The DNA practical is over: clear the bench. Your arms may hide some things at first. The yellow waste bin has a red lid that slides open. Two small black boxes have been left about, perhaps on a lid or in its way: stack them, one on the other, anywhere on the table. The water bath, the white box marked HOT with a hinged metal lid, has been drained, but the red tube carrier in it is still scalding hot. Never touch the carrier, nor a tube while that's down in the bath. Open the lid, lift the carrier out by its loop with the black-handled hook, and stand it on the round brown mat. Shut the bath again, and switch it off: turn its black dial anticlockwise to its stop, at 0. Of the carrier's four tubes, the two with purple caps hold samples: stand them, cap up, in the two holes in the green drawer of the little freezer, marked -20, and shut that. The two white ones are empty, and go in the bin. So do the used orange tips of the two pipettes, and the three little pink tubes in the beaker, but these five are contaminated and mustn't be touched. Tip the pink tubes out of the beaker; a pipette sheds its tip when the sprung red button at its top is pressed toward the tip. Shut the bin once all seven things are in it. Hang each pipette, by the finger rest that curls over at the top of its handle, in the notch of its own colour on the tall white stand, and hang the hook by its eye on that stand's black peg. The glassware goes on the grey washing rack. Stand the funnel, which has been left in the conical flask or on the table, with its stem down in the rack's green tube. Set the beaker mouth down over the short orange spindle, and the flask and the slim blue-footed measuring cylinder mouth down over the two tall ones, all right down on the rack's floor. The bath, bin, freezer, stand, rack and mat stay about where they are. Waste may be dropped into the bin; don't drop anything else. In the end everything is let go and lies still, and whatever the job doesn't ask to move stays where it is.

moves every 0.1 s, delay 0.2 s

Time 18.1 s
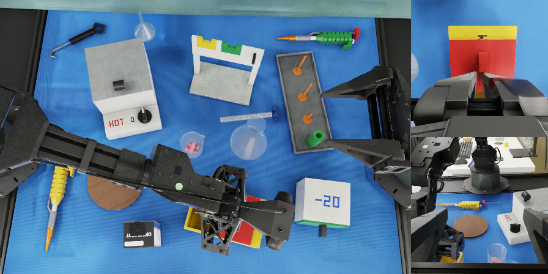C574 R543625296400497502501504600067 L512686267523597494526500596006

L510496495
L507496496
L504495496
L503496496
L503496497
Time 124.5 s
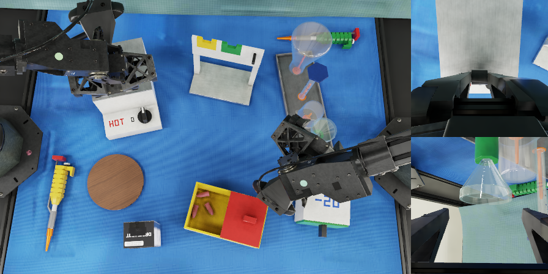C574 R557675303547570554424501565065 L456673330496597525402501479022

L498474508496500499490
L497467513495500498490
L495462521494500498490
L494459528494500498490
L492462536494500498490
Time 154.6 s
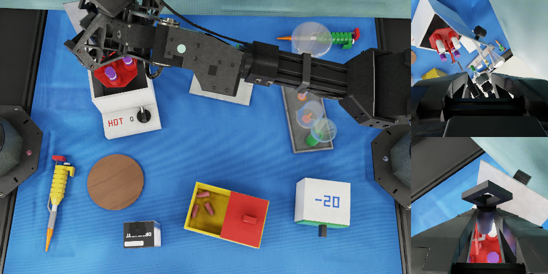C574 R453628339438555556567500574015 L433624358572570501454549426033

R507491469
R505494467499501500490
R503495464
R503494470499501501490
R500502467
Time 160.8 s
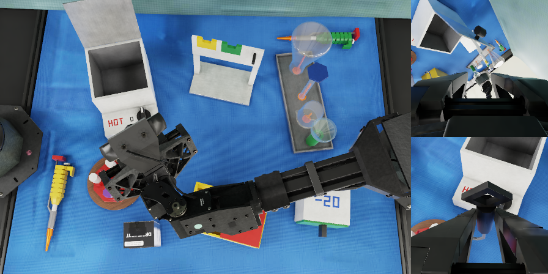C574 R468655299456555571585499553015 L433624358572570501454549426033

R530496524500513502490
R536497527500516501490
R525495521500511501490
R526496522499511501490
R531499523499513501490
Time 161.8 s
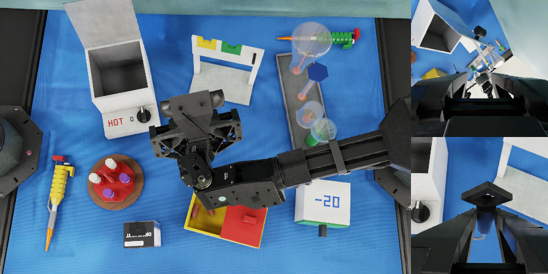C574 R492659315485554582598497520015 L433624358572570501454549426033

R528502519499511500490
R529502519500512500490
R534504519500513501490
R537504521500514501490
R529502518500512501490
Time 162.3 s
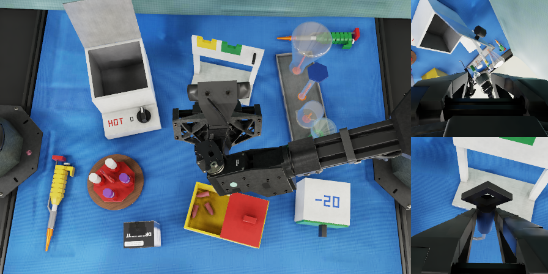C574 R504662321498554584600498503015 L433624358572570501454549426033

R523503518500510500490
R519504517500509500490
R518504518500509501490
R515503516500508501490
R513502514500507501490
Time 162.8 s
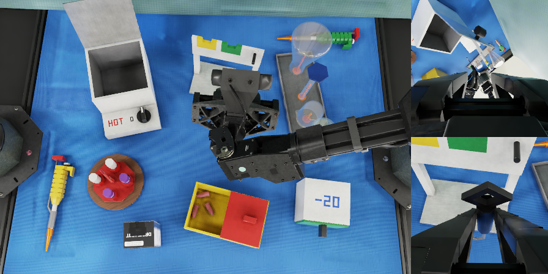C574 R514665328510554584599499489015 L433624358572570501454549426033

R511502511500505500490
R510501510500505500490
R510501509500505500490
R510501509500505500490
R510502510500505500490
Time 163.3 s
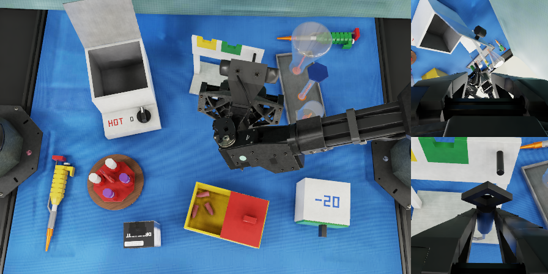C574 R517667332515553583598500482015 L433624358572570501454549426033

R508501508500504500490
R507500505
R505499504
R504499503
R504499503
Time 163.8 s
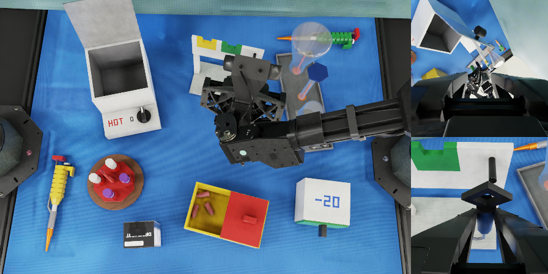C574 R519668334518553583598500479015 L433624358572570501454549426033

R504499503
R504499503
R503498502
R502499501
hold
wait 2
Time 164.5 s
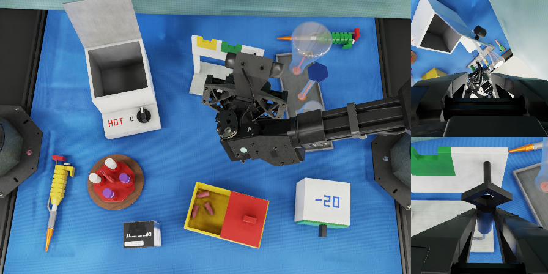C574 R520668334519553583597500478015 L433624358572570501454549426033

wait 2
R500500503
R501501506
R501503509
R501503510
R501503510
R501503508
R501503508
R501502508
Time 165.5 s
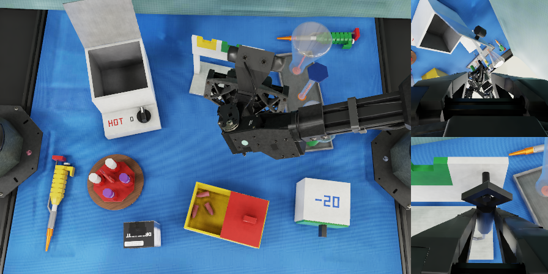C574 R521669338519554582597500477015 L433624358572570501454549426033

R500503506
R500505503
R499504501
R499503501
R499502501
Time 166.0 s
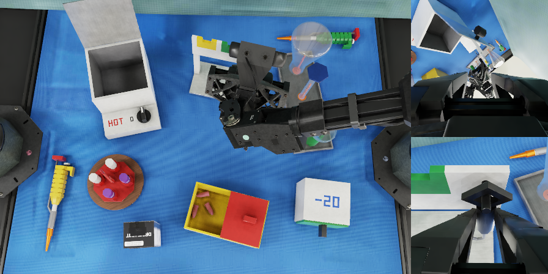C574 R522670340519554582597500477015 L433624358572570501454549426033

R499502501
R499502501
R500502501
R500503500
R500503500
R500503500
R500502500
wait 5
R500500500500500500515
R500500500500500500515
R500500499500500500513
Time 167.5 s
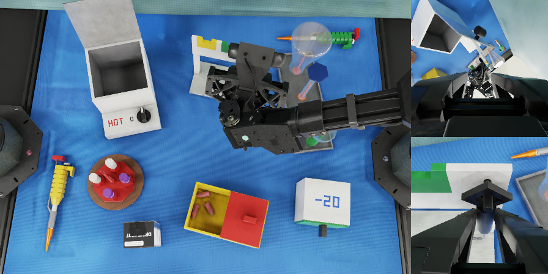C574 R521670340519553583597500478015 L433624358572570501454549426033

hold
hold
hold
hold
R499496493 L504503502502504506500
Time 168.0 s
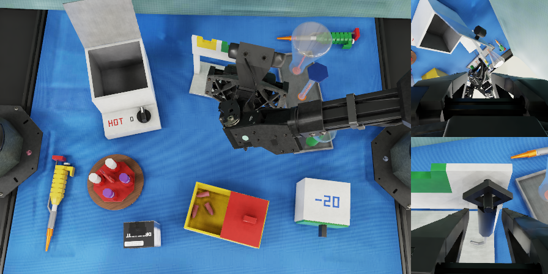C574 R521670340519553583598500478028 L433624358572570501454549426033

R497491485 L507506504504508512500
R495486479 L509508505505512516517
R492484475 L508507506505513517517
R493487483 L506507507505513518510
R495491491 L506506507506512518500
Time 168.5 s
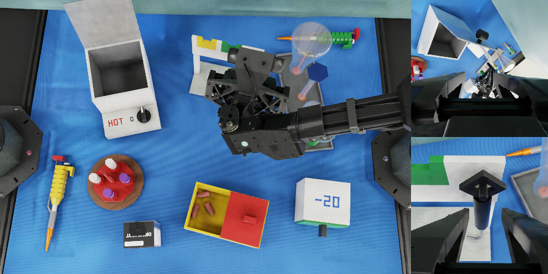C574 R521669336520553583597499477028 L435626359562579498440545434044

R497493497 L507508507506512518500
R497494498 L508508507506512518500
R497494498 L510510507506512518500
R498494499 L511511508507511518500
R499495500 L513511509507511518500
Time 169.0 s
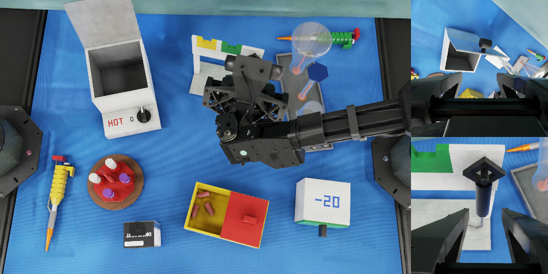C574 R520667333520553583597499477028 L440630361539592495418531452049

R499497500 L514511511507511518500
R499498500 L513514513507512518500
L511517515506512518500
L506521513505510515500
L501522510503507511500
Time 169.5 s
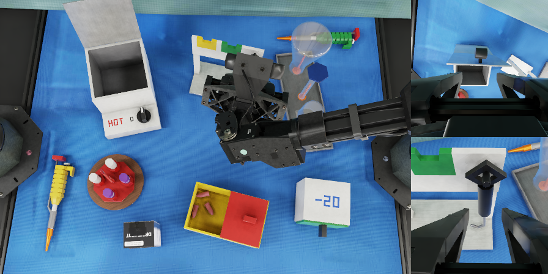C574 R520666333519553583597500477028 L447636364513599498405512471049

L497515508502503507500
L496514505502501504500
L496515502
L496516501
L497511500
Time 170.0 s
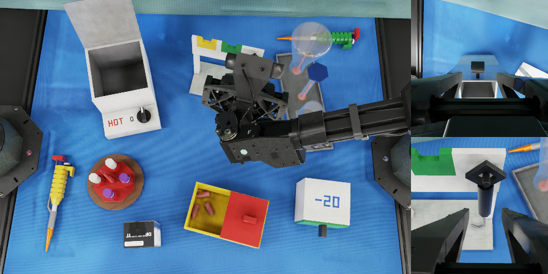C574 R520666333519553583597500477028 L448644367501600501402502479049

L496509500
L496508500
L496509501
L496509501
L496510501
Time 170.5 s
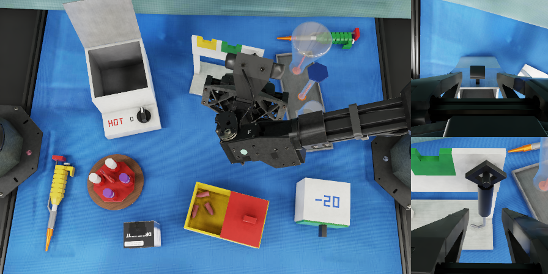C574 R520666333519553583597500477028 L448648367501600501402502479049

L496508501
L496505500
L496502500
L496501501
L496501500
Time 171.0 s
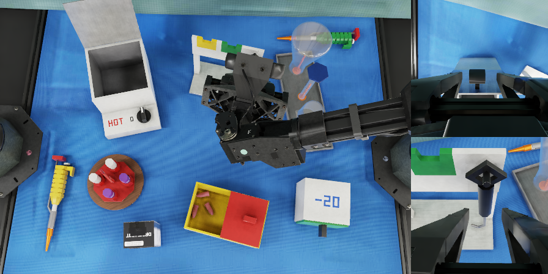C574 R520666333519553583597500477028 L448651367501600501402502479049

L497500500
L498499500
hold
hold
hold
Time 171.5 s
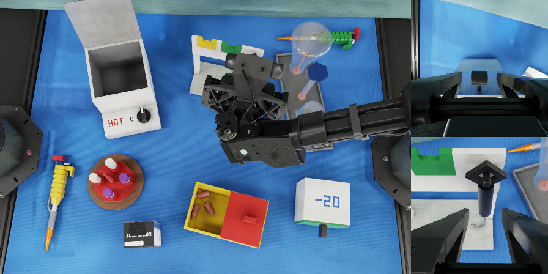C574 R520666333519553582597500477028 L448652367500600502402500479049

L499499500500500499492
L499499500500500499492
L500498500500500499484
L500499500500500500484
L500499501500500500484
L500499501500500500484
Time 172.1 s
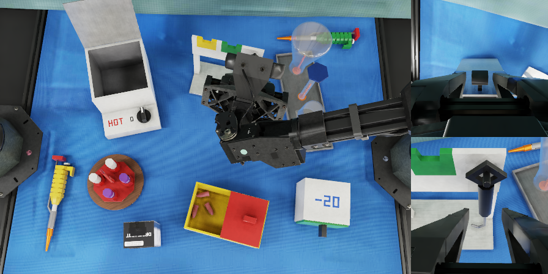C574 R520666333519553582597500477028 L448652367500600502402500479034

L500500501500500500484
L500500501500500500486
L500500500500500500492
L500499500500500500492
L502497493502500500492
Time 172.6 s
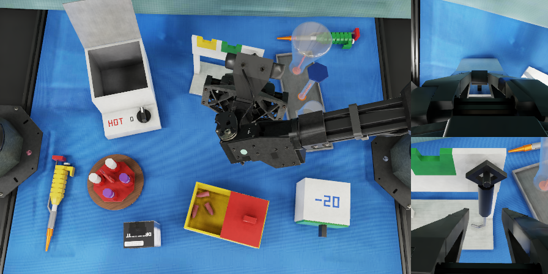C574 R520666333519553582597500477028 L448652367500600501402500479022

L504495486505501501490
L506494476508500502490
L507494469510501502490
L509499464511501502490
L509503462512501502490
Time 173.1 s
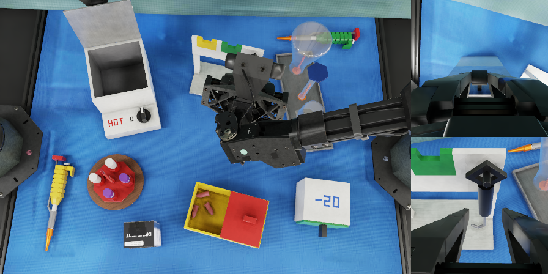C574 R520666333519553582597500477028 L449650362499600507402500479022

L507504470509501502490
L507510471509501502490
L507514469511500502490
L506514472510501502490
L506519474510501503490
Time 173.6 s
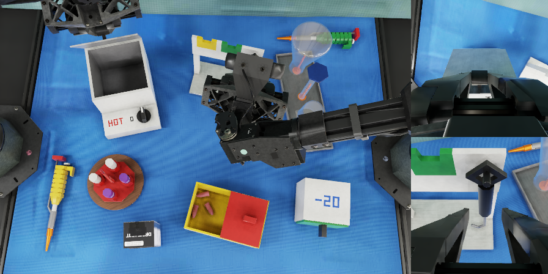C574 R520666333519553582597500477028 L452652347496597522402501479022

L506523475511500503490
L505522478509501502490
L505524482508501502490
L504525485507501503490
L504524487507500503490
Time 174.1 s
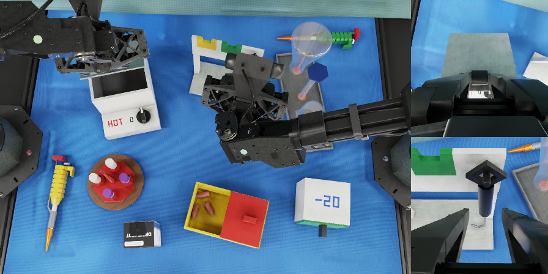C574 R520666333519553582597500477028 L454659337494593536402502479022

L503520491505500503490
L501518494504501503490
L501516495504501502490
L500515496504501502490
L501514497504501502490
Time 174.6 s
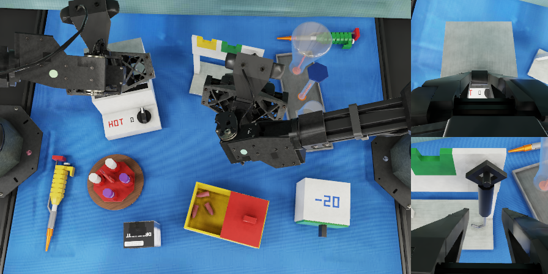C574 R520666333519553582597500477028 L455666332493590543402502479022

L500513498503501503490
L500513498503501503490
L500513498503501503490
L499510499503501502490
L499507500502501502490
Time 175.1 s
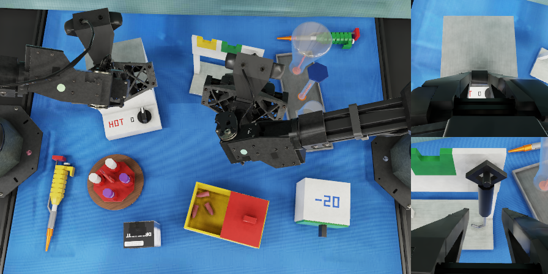C574 R520666333519553582597500477028 L455670331492588547402502479022

L499505500
L499505501
L499505501
L499505501
L499504501
L499503501
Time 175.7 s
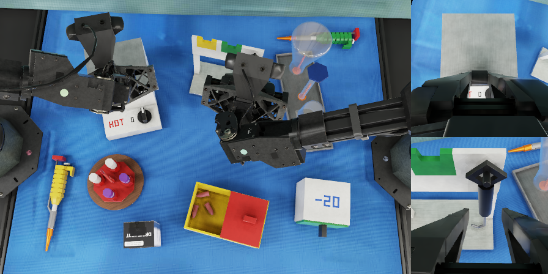C574 R520666333519553582597500477028 L456672331492587548402502479022

hold
hold
hold
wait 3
L499500500500500500515
L499500500500500500515
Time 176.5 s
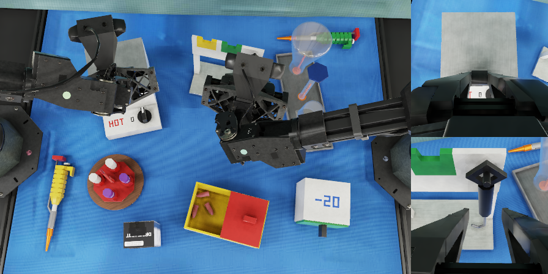C574 R520666333519553582597500477028 L456673331491587549402502480022

L499500499500500500511
hold
hold
hold
hold
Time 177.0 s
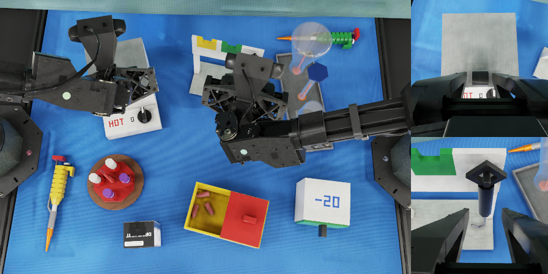C574 R520666333519553582597500477028 L455673331491587549402501480035

R504484492495497504500 L502487492
R508467486490494508500 L504474485
R515459486489492509500 L506471484499505502500
R519463489490491509500 L506475487497509504500
R518472492492493507500 L505482492497509504500
R519474494492493507500 L505486494497510505500
R521473493492493507500 L506489494497513506500
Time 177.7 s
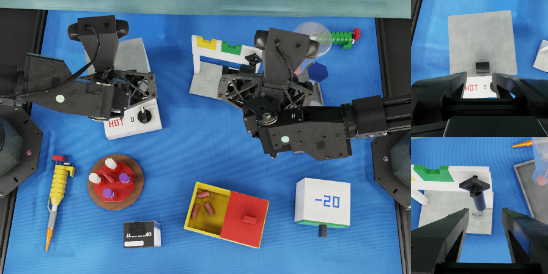C574 R524651329504565576598510486028 L455666326489587548401495486035

R520476494493493506500 L507491494497512505500
R520477494493493506500 L507494494496512506500
R522477494493493507500 L507496495496513507500
R520479494494493507500 L507498495496512506500
R521479495494493507500 L508499495496512506500
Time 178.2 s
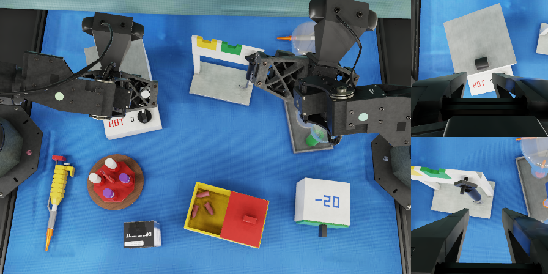C574 R533637326488572568597522494028 L456663325487588546402483505035

R523479494494493507500 L508500495496513507500
R521481495494494506500 L508500496497512506500
R511493497496496502500 L509502495496513507491
R503503499 L509503495495516509491
R499508500 L509503495494518510494
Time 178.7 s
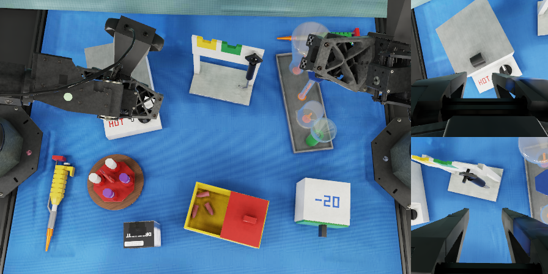C574 R543625323471575559593536501028 L457664323485589543408472526034

R498509501 L509503496494518510500
R497509501 L509502496494518509500
R497509501 L508501497494518509500
R497508501 L508500498494519509500
R498505501 L507499498494518509500
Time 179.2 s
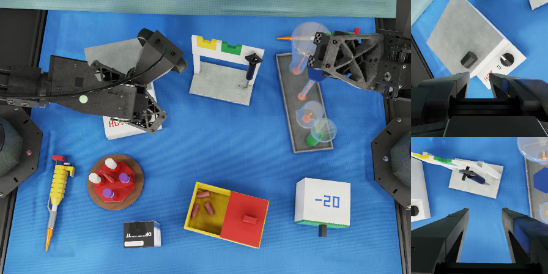C574 R544625323470576558593536502028 L459667322481590540425460553027

R499503501 L506499499494518509500
L506498499494518508500
L506498499494518508500
L506498499494517509500
L506498500494517509500
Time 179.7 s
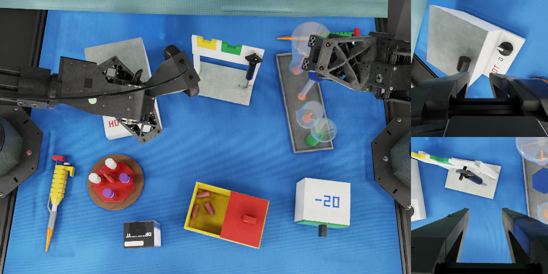C574 R543626323471576558594534502028 L460668321478590538453456577027

L505498499494518508500
L505498500494518508500
L506498499494517508500
L506498499493517509500
L506499499493518509500
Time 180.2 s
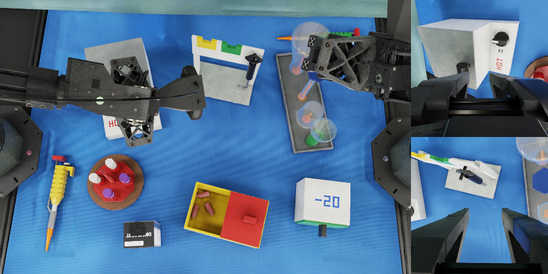C574 R543626323471576558594534502028 L460668321474589537486459590027

L506500499493518508500
L507501498493517508500
L508501497493517508500
L508501497493517508500
L508503497493518508500
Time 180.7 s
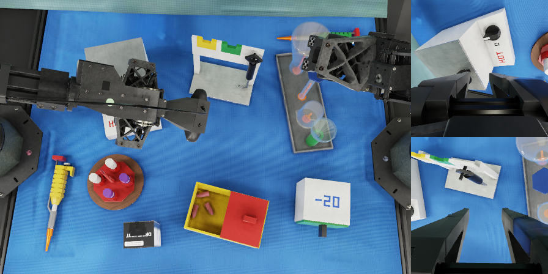C574 R543626323471576558594534502028 L461669320470588536520469593027

L510503496493518508500
L511505495492518508500
L512505494492518507500
L512507493492519507500
L513507493492519507500
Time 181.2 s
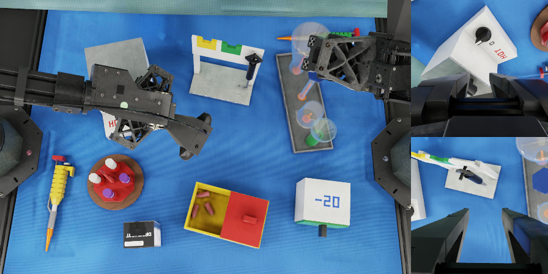C574 R543626323471576558594534502028 L463672320466587535550485585027

L513509493492519507500
L512509494492519507500
L512510494491519507500
L511511495491519507500
L508511496492517507500
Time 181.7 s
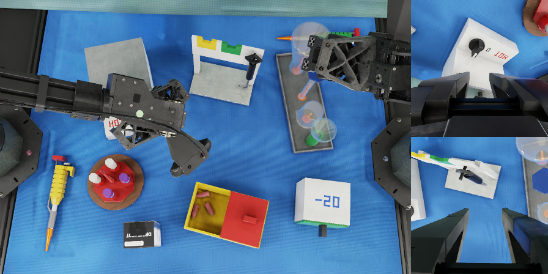C574 R543626323471576558594534502028 L467677319463586535575504566027

L506509497493515505500
L505507497494512504500
L504506498495510503500
L502506500495510504500
L501505501495510504500
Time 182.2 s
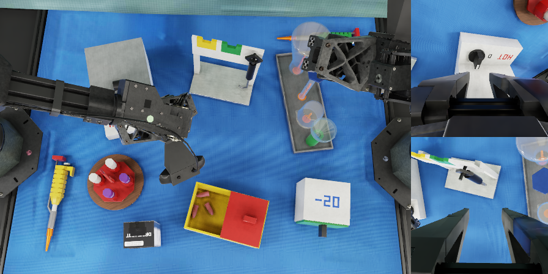C574 R543626323471576558594534502028 L468682318462586535587520545027

L499505502496509504500
L498503500497505502500
L499501500
hold
hold
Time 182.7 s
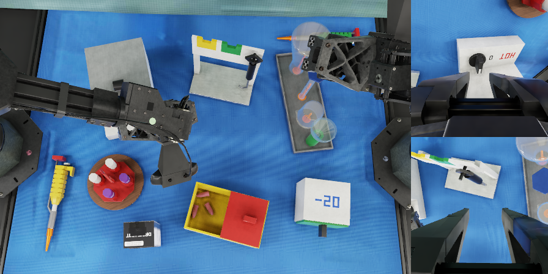C574 R543626323471576558594534502028 L468685318462585536591527532027

hold
L498505503
L496511506
L495513506
L495513505
L495511504
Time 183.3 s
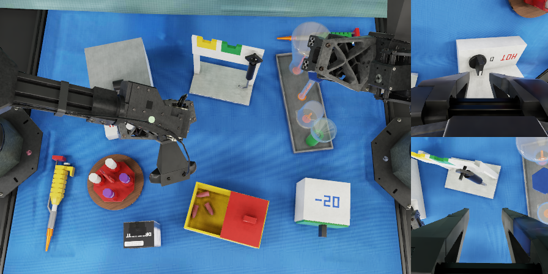C574 R543626323471576558594534502028 L467687319462586535591527532027

L497507503
L497506503
L497507503
L497508504
L497508503
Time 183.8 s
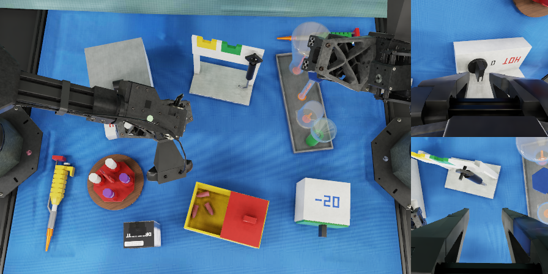C574 R543626323471576558594534502028 L466691321462586535591527532027

L497506503
L498504501
L499502501
L499502501
L499502501
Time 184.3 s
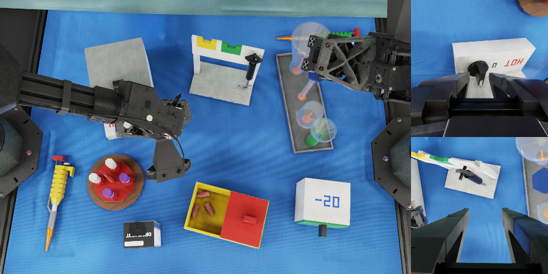C574 R543626323471576558594534502028 L465693322462586535591527532026

L499502501
L499502501
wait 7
L499501501500499500494
L499501501500499500494
L499501500500499501488
L499501500500499501488
L499501499500499500490
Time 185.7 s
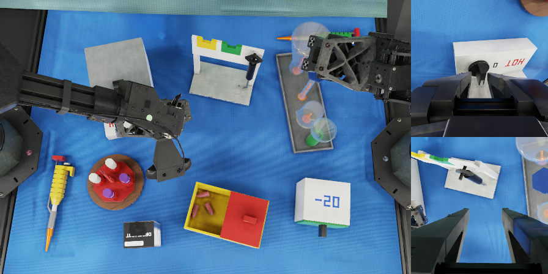C574 R543626323471576558594534502028 L465693322462586535591527532020

L500500499500499500493
L501500499500500500494
L500500499500500500495
L500500499500500500495
L501500500503493497504
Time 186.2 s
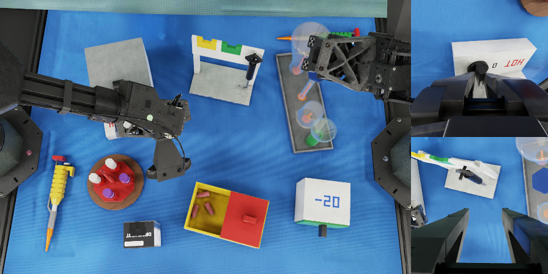C574 R543626323471576558594534502028 L465693322462585535590527533011

L501500500506486494500
L501500500508482493500
L501500500509481492500
L501500500509480492500
L502499500509481492500
L502499500509481492504
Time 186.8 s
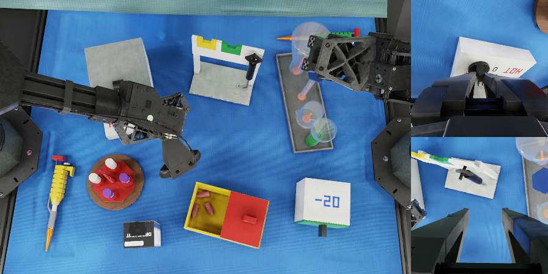C574 R543626323471576558594534502028 L464693322461586535581514556009

L502499500509481492500
L502499500509481492500
L503499500509481492500
L503499500509480492500
L503499501510480492500
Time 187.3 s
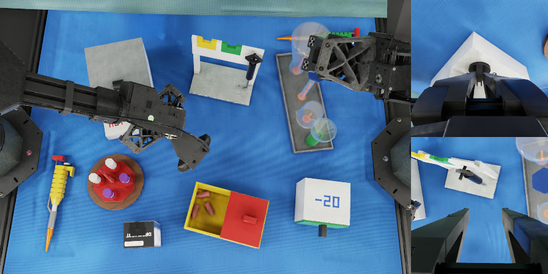C574 R543626323471576558594534502028 L464694322461586534561496579008

L503499501510481491500
L503499501510481491500
L504499501510481491500
L503500502510480491500
L504500502510480491500
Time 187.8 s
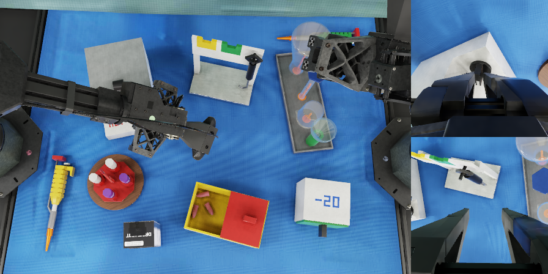C574 R543626323471576558594534502028 L464693322460585534532478592010

L504500502510480491504
L504500502510480491500
L504500502510480491500
L504500503510480491500
L504500503510480491504
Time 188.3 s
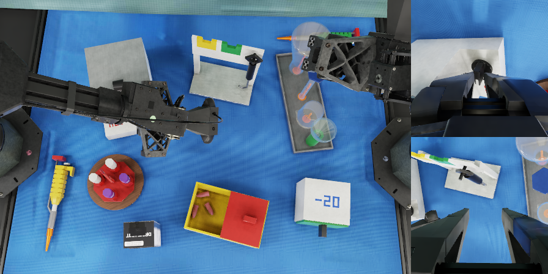C574 R543626323471576558594534502028 L464693321460585534499463593012

L504500503507487494500
L503501503504494496500
L504501504502497497500
L504501503502498498500
L504501503502498498500
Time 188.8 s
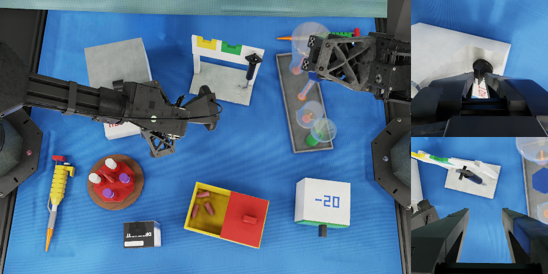C574 R543626323471576558594534502028 L464693321460585534479456587013

L504500503502498498500
L504500503501498498500
L504501503501498498500
L504501503502499498500
L504501503502499498500
L503501503501498498500
L503501503501498498500
L504500503502499498500
L504500503502499498514
L504500503501498498500
L504501503
L505503500500499498493
